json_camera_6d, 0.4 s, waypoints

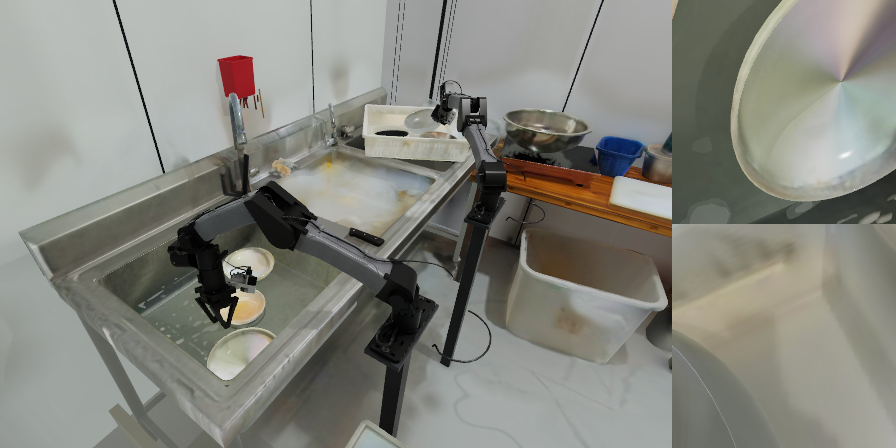R 517 -506 1780, 13 7 99, 87 47 -15, 12. L -294 245 921, 11 97 19, 70 6 -71, 55. Camera 707, 0 -84 -55
{"right": {"position": [0.517, -0.506, 1.780], "rotation": [0.480, -0.877, 0.001, 0.867, 0.475, -0.153], "gripper": 0.012}, "left": {"position": [-0.294, 0.245, 0.921], "rotation": [0.705, -0.218, 0.675, 0.700, 0.059, -0.712], "gripper": 0.055}}

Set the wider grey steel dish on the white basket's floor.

{"right": {"position": [0.510, -0.494, 1.783], "rotation": [0.477, -0.879, 0.001, 0.870, 0.472, -0.147], "gripper": 0.007}, "left": {"position": [-0.294, 0.245, 0.921], "rotation": [0.705, -0.218, 0.675, 0.700, 0.059, -0.712], "gripper": 0.056}}
